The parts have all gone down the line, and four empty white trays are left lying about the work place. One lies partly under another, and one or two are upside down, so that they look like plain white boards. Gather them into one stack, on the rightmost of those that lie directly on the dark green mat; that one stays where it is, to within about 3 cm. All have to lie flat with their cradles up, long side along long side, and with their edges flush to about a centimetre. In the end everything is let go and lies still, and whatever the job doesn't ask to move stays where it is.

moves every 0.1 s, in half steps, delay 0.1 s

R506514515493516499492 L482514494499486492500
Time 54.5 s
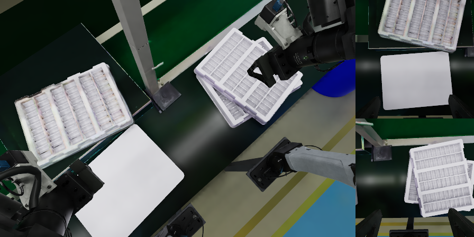C575 R548606313472588537578499563092 L439609242472589536576498565092

R512530530486530499492 L464530487497470485500
R516542541480544500488 L452542480496458479500
R521548547480552500491 L447544476497452478500
R523546548482556501487 L448544472499450479494
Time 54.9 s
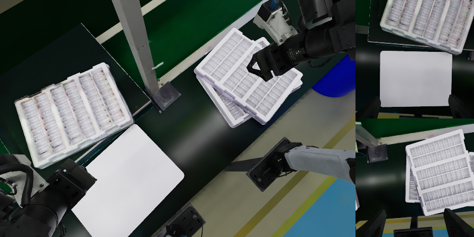C575 R549611317477592533585502553079 L434614240475592531567493574092

R523546548482558501491 L447546474499450479494
R524548547482558501488 L447546474500450480494
R524550547482558501491 L447548474499448482500
R525550545483558499487 L448548472499448482500
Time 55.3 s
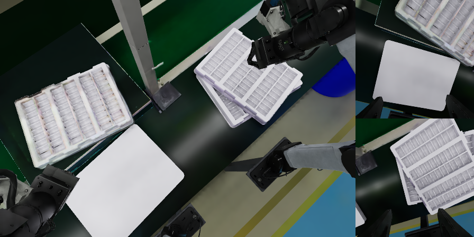C575 R552619325486595527596506529062 L427622236480595523545488588085

R527552544483558499491 L450550473499448482500
R526554541483560499487 L449552471499446482500
R526554541484560498491 L449552471499446482500
R528556539484560498494 L452554470499446482494
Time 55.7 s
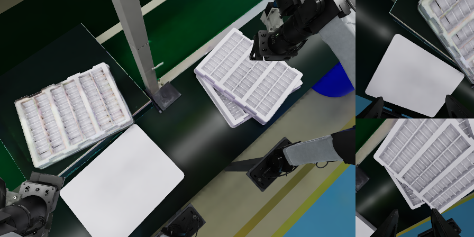C575 R556628331493598519600507501045 L419631232487598517520486597084

R528558539484560498500 L451554469499446482494
R529558538486560499500 L452552467498446483495
R527558537486560499500 L452552467500446484500
R527560534485558496500 L451548469500446487500
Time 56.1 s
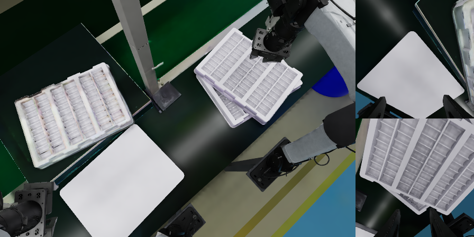C575 R560638337498600509596504473041 L414642227497599511492488599077

R528562532485558496500 L451546469499446489500
R527562534487560497500 L449548471499446489500
R530560533488560496500 L448548469500446490500
R519538525492544497500 L451546469499450492500
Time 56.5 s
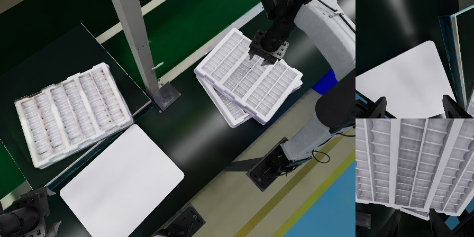C575 R565649341501600499586498448041 L409652221505599509465494594077

R509518517498528499500 L457538474499454494500
R502498517506514499500 L461530482501462496500
R502494517506510499500 L467512490502472501500
R502494514506508499500 L469508491502476501500
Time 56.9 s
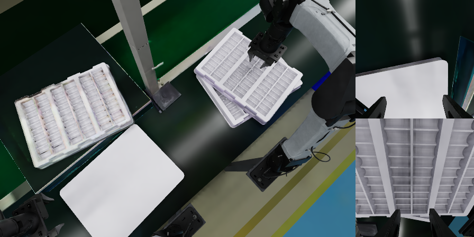C575 R567653342502600494578495438041 L405661217511599508446499584077

R502494514506506499500 L471508492503478502500
R502494514506504499500 L471512492502480501500
R503494512 L473512492502482501500
R503496510 L474508495503484502500
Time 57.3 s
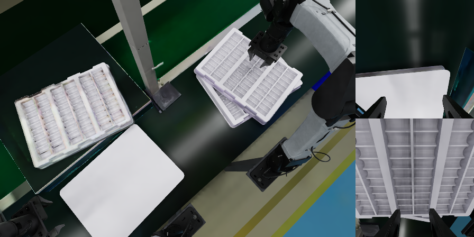C575 R567653343502600496577496436041 L403663215513599508439502579077

R502500504 L472506496503484502500
L471506495503484502500
L474506497503486502500
L478502498505488504500
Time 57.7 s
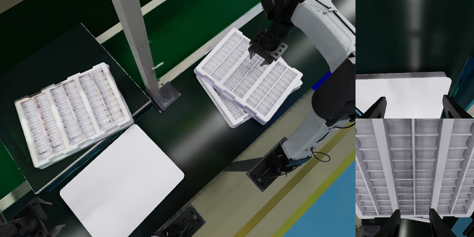C575 R567652344502600497576496436041 L402666214514599508434503575077

L479496501503492505500
L479494501505494507500
L480496502503494505500
L480496502503496505500
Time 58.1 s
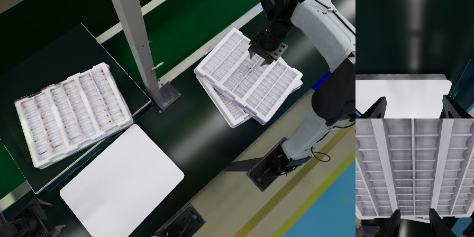C575 R567652344502600497576496436041 L402666213514599508432503574077

L483496502503496505500
L490498503
L494498501
hold
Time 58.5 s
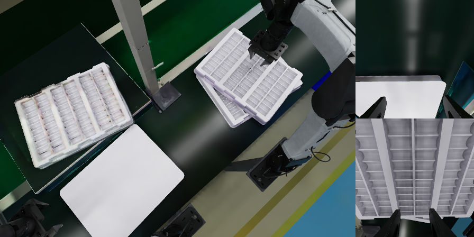C575 R567652344502600497576496436041 L400666214512599510431501572077

hold
hold
hold
R500530500 L501520498
R500558500 L501536498
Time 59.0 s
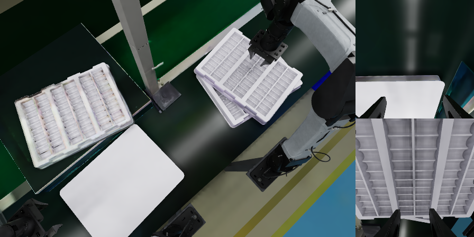C575 R567652345502600498576497435041 L399666214510599511431500572077

R503556487 L510536497
R505556481491500498500 L522546497497500490500
R503552487 L521546499499500492500
R503554487 L521546499497500490500
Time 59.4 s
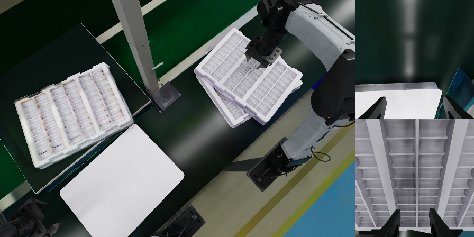C575 R567660346502600499576498435041 L397670214508599511431497572077

R502544484493500499500 L522536497497502490500
R502536484494500498500 L521536499499502492500
R503530487 L520536498498502493500
R503526487 L521534499498502493500
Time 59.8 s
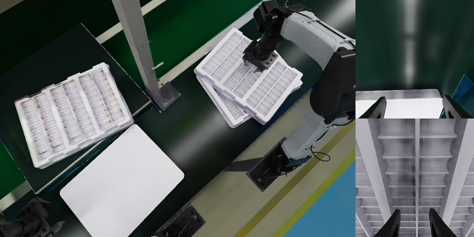C575 R567666346502600499576498435041 L397674214508599511431498572077

R503526487 L522532497499502492500
R503526487 L522530497499502492500
R503528487 L521532499498502493500
R504524485493500499500 L522528497498502493500
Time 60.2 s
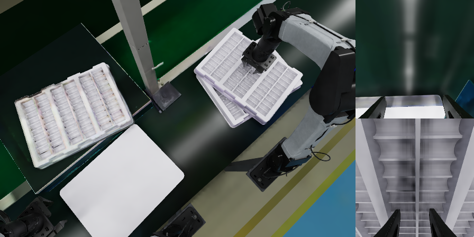C575 R567669346502600499576498435041 L397677214508599511431498572077

R504522485493500499500 L522528497499502492500
R503524487 L522528497499502492500
R501520488 L521526499499502492500
R501516486 L524520499499502492500
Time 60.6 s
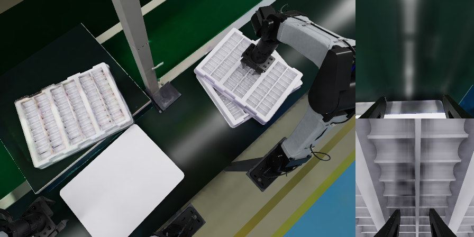C575 R567671346502600499576498435041 L397680214508599511431498572077

R501512486 L521516499498502493500
R503510487 L521514499498502493500
R501510488 L521514499499502494500
R501510488 L521514499499502494500
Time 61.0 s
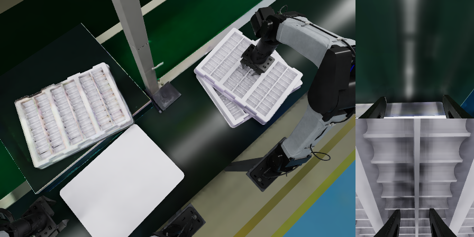C575 R567672345502600498576497435041 L397680214509599511431499572077

R500508490 L516508500
R501504493 L506500499
R500502497
hold
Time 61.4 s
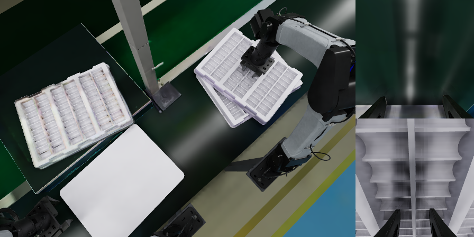C575 R567673344503600497576496436041 L400682213512599510431501572077

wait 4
R498502499500500500460 L507498508
R498500499500500500460 L515498514
R498500499500500500485 L521494522
L525490530499502502500
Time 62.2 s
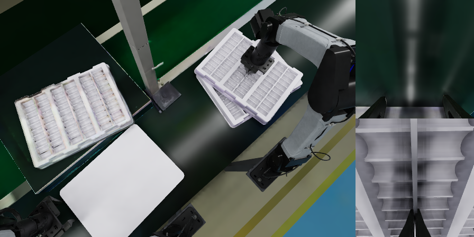C575 R567673344502600497576496436004 L401683213512599510431501572077

R502490497 L534490542499504502500
R502480497 L537492550500508503500
R504462498 L543490552499508502500
R504446498503498500497 L546490551500508500500
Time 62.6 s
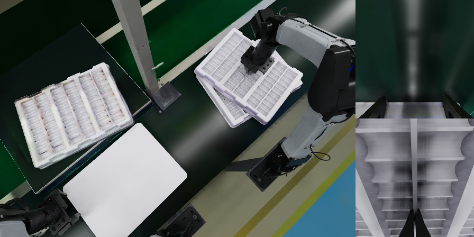C575 R567673344502600496576496436004 L407683219513599509434501575077

R502448501504482501497 L545490550500508503500
R499454507509466502497 L544490547500508503500
R499456512510454503497 L546490549500508503500
R499456512512448504497 L546490549502508501500
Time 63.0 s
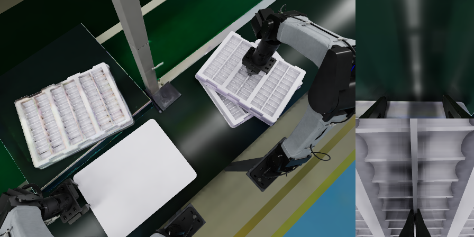C575 R568671342504600492582493443004 L415683227514599508440502580076

R497456513512446504497 L546490549502508501500
R499456512513444505497 L546490549502508501500
R500454513513444505497 L549490548502508504500
R500454510513444505497 L549490548503508502500
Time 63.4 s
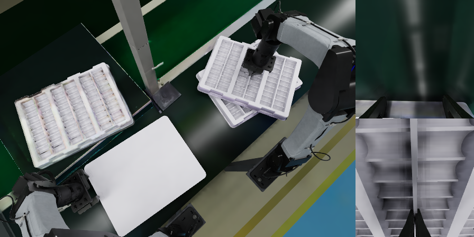C575 R568671341504600493594494466004 L423683234514599507446502584076

R501456508512446504497 L548490545502506501500
R501458506512450504497 L544490542503506502500
R501460506512458504497 L533490533
R501462506510466503497 L528490529503502502500
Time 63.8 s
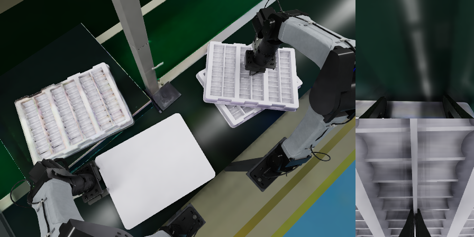C575 R567670341504600494600496491004 L430683240514599505451502587076

R501462506510470503497 L523490526
R502464504510474503497 L521488524503500502500
R502464504510478503497 L518488522
R502464504510482503497 L515488520503500502500
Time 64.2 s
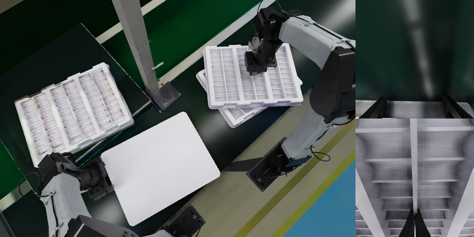C575 R567670340504600495600496506004 L434683243515599505453503588076

R501464506510486503497 L512488517
R502464504510474503497 L506488515
R502462501510462503497 L503488512
R503462500510452503497 L501488511
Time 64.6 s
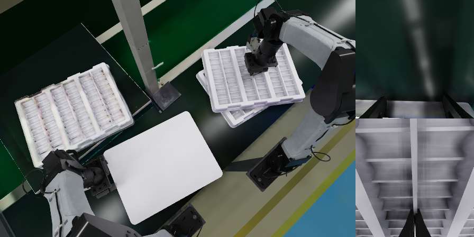C575 R567670340504600495599497516004 L436683244515599504454503589076

R503462500510448503497 L500488510
R504464501510446503497 L500488510
R504464501510446503497 L500488510
R503464502510460503497 L500490510
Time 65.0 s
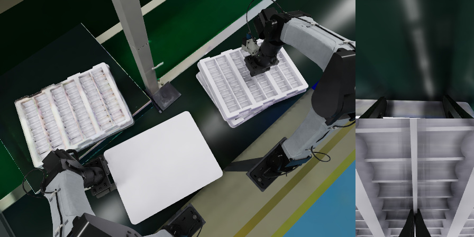C575 R568669338504600495592499540004 L436682244514599505454502589076

R501464506510476503497 L501494506
R501464506510488503497
R501466506510494503497
R501466506510498503497
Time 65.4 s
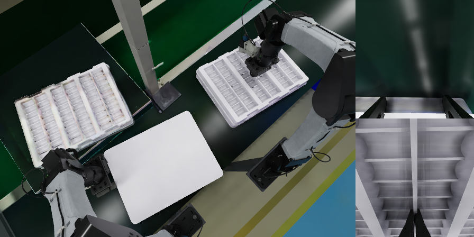C575 R568669338503600496586499552004 L436681245514599506453501588076

R501466506510500503497
R501470506509500502497
R499482504
R498494503
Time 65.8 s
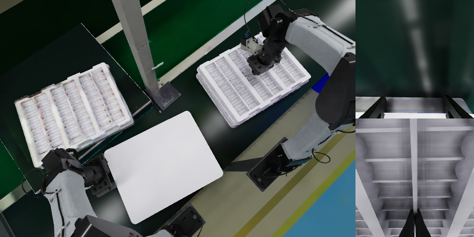C575 R568665338503600500585498552004 L436681245513599506453501588076

R499498504
R499498504
R499498504
R499498504
R499498504
R499498504
R499498504
R499498504
R499498504
R499498504
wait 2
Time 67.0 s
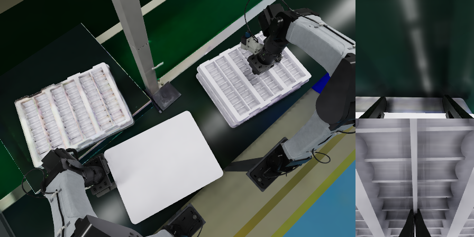C575 R568665339502600500585498552004 L436681245513599506453501588076

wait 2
R502514497 L512500507500504500500
R505528497 L523500513
R506536492 L532500517500506500500
R507544485 L535500517500506500500
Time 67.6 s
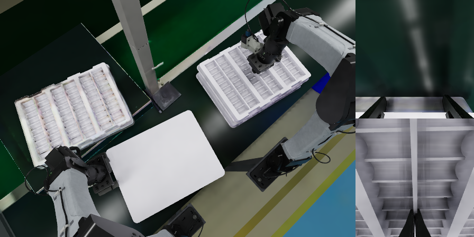C575 R568665340502600502585497552004 L438681246513599506455501589076

R505544481493500499497 L536500516498504499500
R504542482493500499497 L535502514498504499500
R504540482491500498497 L535502514498504499500
R502538481491500498497 L535502514
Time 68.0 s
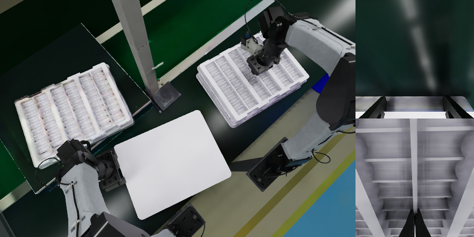C575 R569668340502600504586497552004 L445681250514599505460501592076

R504536482491500498497 L533500513500502500500
R503536480490500500497 L527500511500502500500
R502534481490500500497 L522500507
R503532480491500498497 L513502505
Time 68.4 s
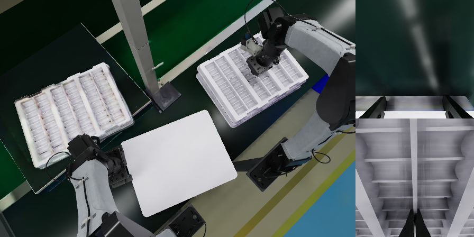C575 R569668340502600504586496552004 L450681252514599505464500593076

R502532481491500498497 L512502504
R502532481490500497497 L512502504498500499500
R501524486491500498497 L516502505
R500518490 L516502505
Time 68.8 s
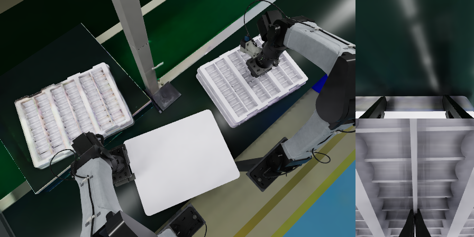C575 R569671339502600502586497552004 L453681253514599505465500594076

R502508494 L515502504500500500500
L507500501
L503500500
hold
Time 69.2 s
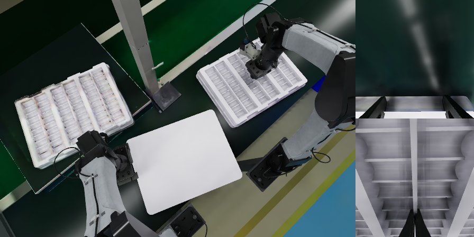C575 R569672338503600500586498552004 L455681254514599505466500594076

hold
hold
R500500500500500500535 L489494494
R500500500500500500535 L477486490
R500500500500500500520 L473456492
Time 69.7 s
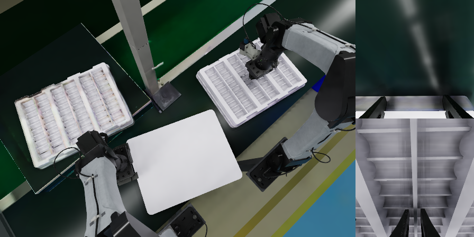C575 R569672338503600500586498552027 L455681254514599505465500594076

L470426497
L465412508505502507500
R499494502 L465408513507502508500
R499488502 L469408507505502507500
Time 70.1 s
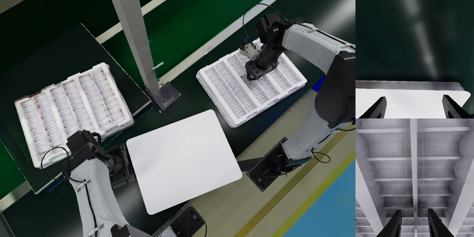C575 R569672338503600500586498552037 L454671252516599503465503594076

R498482503 L469414504503500505500
R498468506 L455428515510512513500
R499454512 L440444524515524517500
R498430519 L432460528516534522492
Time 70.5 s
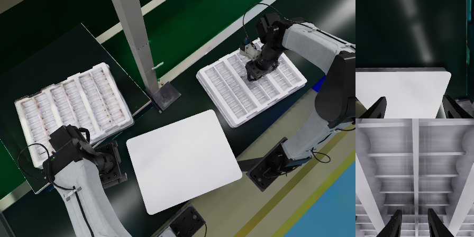C575 R569671337503600498586499552037 L450659254514599506467499594076

R498412519507500501500 L429470529514540524492
R500398520509502502500 L435482525510540523491
R502390520513502503500 L435488525507540526494
R504396518515504504500 L441496520503534522500
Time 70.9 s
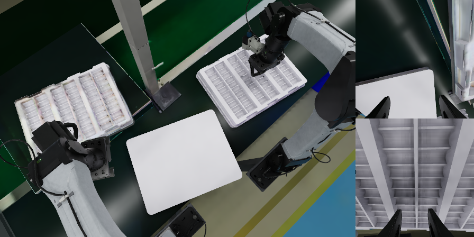C575 R569661337503600495586500552037 L443654259505599514485486598065

R529404515520516503500 L440496519501534524495
R553412514526530503500 L436496521502536527495
R549428508524528501500 L443496514500530523500
R553428504524532501500 L445496515497532523495
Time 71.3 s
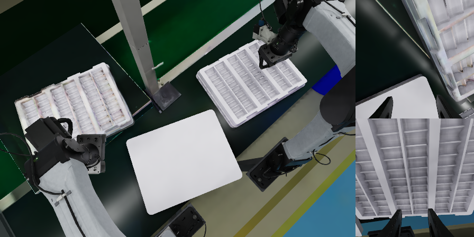C575 R575651339503600500590498544037 L437653263497598519503481598059

R558432497524534501500 L441496520499534527495
R548442494519528502500 L446496516500528523500
R554442489520532500500 L448496518497530523494
R561444487520536500500 L443492521497534526494
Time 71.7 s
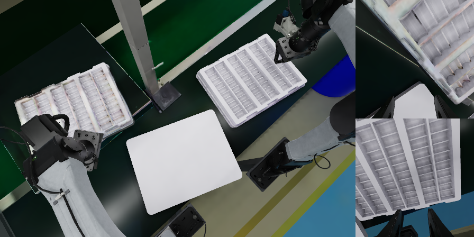C575 R584644340503600509596495528037 L433652266491597523520479596053

R547452489517528501500 L447494519498528522500
R554450486520532500500 L447492519497530523494
R560448486523536500500 L443492524499534524494
R544456486520528500500 L447492519498528522500
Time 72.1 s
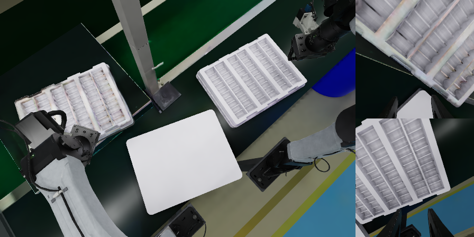C575 R593639338504599516599494511037 L428650270485595528537479591045

R551452484522532502500 L450492519498532522500
R557450479522536502500 L445488525500536523500
R544458483517528501500 L453490521501528518500
R546454480523532500500 L453490524502532520500
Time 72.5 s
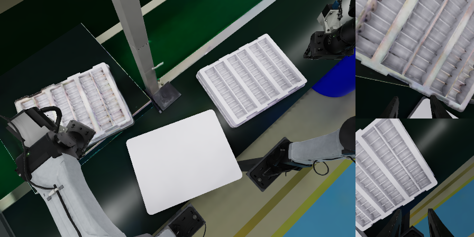C575 R603633337508597523600493493037 L423648273480593532553482583043

R553452481524534501500 L453488531506536522500
R542458479520528500500 L459490526504530518500
R542456479520530500500 L461494528504530518500
R539458480522528502500 L458494531505532519500
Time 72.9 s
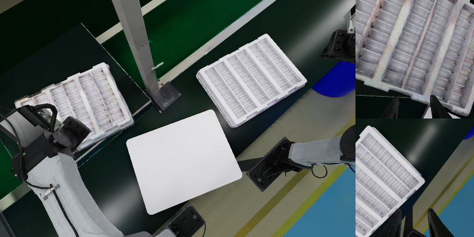C575 R612629334513594530597494476037 L419646277477589539566485574043

R539462480519528502500 L459494529505528517500
R520468485514518501500 L461496530505530519500
R501478493510508500500 L460496535507530521500
R495480496509504502500 L463498534505528519500
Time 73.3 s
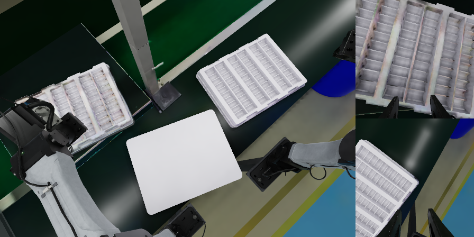C575 R618626332517593534593496464037 L415645282475585546577489563043

R494482495507502501500 L471506521500520513500
R494482495507502501500 L470504519500516513500
R494482495507500501500 L470500519503514512500
R495484496507500501500 L468500521503514512500
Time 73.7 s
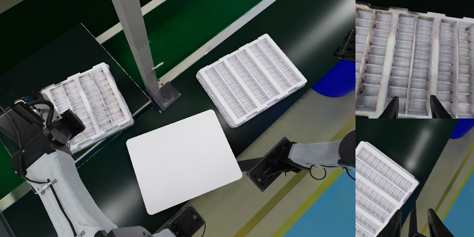C575 R618625332517592535593496463037 L413644285474582550584493554043

R497490498 L471502521503514512500
L471506521503514512500
L471506521501514511500
L476510514499512507500
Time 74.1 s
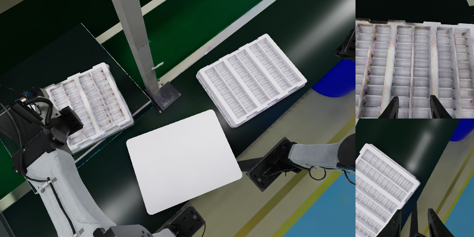C575 R617623332517591537593498463037 L411643288472579554587497549043

L477512510499508504500
L478504508499504504500
L478502506
L478502506
